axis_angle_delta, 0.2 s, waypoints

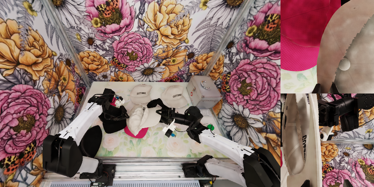R 253 -49 239, 28 96 -3, 0 3 100, 42. L 270 139 169, 6 -64 -77, -6 -77 64, 14. Camera -60 58 795, 64 -1 -76, -1 -100 0

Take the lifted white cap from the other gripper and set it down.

right position: -0.6 -1.7 -3.0; rotation: -0.43 0.90 -0.08 10.5; gripper: 5.1
left position: 0.6 0.4 0.2; rotation: 0.42 -0.90 0.06 1.3; gripper: 0.0
